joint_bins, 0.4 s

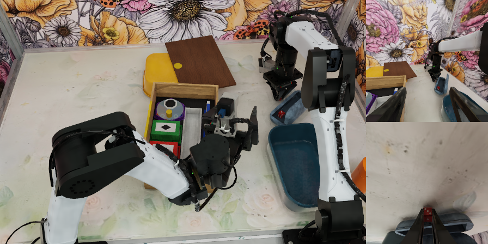R joints 1 147 130 -80 2 -20, 462 -304 17, -13 -5 -99, 36 -93 0, 15. L joints -73 112 51 69 -49 -4, 259 -112 211, 91 -40 8, -41 -90 17, 77. Camera -240 47 813, 61 -4 -79, -6 -100 0

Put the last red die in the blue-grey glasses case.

126 117 116 119 136 91 0 128 128 128 128 128 128 215
